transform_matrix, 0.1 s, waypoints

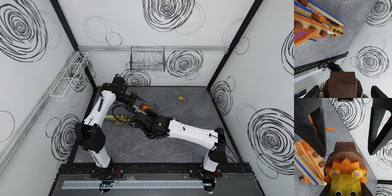R 272 60 274, 87 8 -49, 45 -52 72, 35. L 320 96 275, 0 -81 -59, 45 -52 72, 64. Camera -126 65 886, 64 -1 -77, 0 -100 1
right matrix: 0.197 0.453 0.870 0.272 0.848 -0.523 0.080 0.060 0.491 0.722 -0.487 0.274; gripper: 0.035
left matrix: 0.891 0.454 0.004 0.320 0.269 -0.520 -0.811 0.096 -0.366 0.724 -0.585 0.275; gripper: 0.064

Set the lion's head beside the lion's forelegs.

right matrix: 0.197 0.452 0.870 0.273 0.849 -0.522 0.079 0.059 0.490 0.723 -0.486 0.274; gripper: 0.023
left matrix: 0.897 0.441 0.031 0.325 0.286 -0.526 -0.801 0.099 -0.337 0.727 -0.598 0.273; gripper: 0.065
